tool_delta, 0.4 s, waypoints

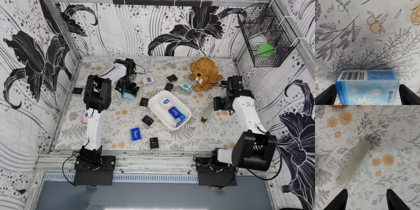R 345 803 463, 5 94 35, 100 -5 -2, 57. L -173 916 615, 0 100 -2, 94 0 -34, 89. Camera 940, 1 86 50, 100 -1 0

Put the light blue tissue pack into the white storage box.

R499500500500500500501 L502499501500501500501
